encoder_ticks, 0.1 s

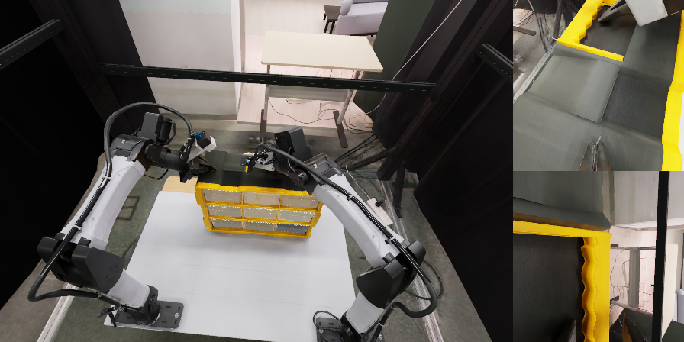R joints 37 101 108 -44 8 -68, 412 -25 323, 71 38 -60, 64 1 77, 32. L joints -7 91 100 -66 47 48, 346 146 327, 30 -77 -57, -94 -35 -1, 0. Camera -86 -14 859, 63 4 -77, 9 -100 2
2472,3201,3281,1544,2138,1280,32,1972,3081,3187,1302,2582,2595,0

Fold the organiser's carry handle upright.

2459,3245,3334,1528,2135,1270,33,1973,3096,3192,1292,2566,2602,0
